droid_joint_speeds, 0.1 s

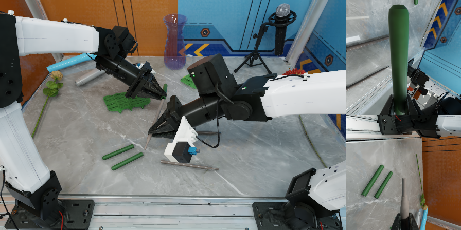R joints 52 78 45 -5 -37 -106, 146 48 157, -8 86 -50, 10 50 86, 9. L joints -23 102 76 -50 55 -37, 285 38 153, -18 -82 -55, 21 -57 79, 12. Camera -157 -1 541, 68 1 -73, 1 -100 0

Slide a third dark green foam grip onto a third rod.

[0.00, 0.00, 0.00, 0.00, 0.00, 0.00, 1.00, -0.01, -0.06, -0.08, 0.03, 0.00, -0.01, 0.92]
